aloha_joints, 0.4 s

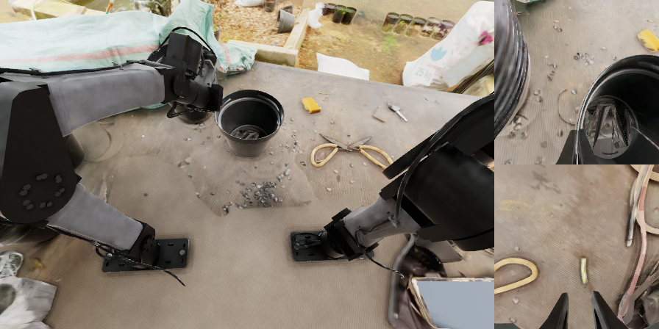R joints -63 79 55 -44 3 8, 135 -507 110, 13 -35 -93, -95 -31 -1, 26. L joints -22 90 64 -21 10 -7, 390 50 137, 55 -40 -73, -38 -90 20, 3. Camera -85 -7 555, 52 -4 -85, -5 -100 1
[-0.376, 1.571, 1.112, -0.363, 0.180, -0.126, 0.03, -1.106, 1.373, 0.968, -0.776, 0.058, 0.144, 0.28]

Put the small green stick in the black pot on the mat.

[-0.376, 1.571, 1.116, -0.363, 0.180, -0.126, 0.00, -1.113, 1.375, 0.886, -0.749, 0.060, 0.128, 0.28]
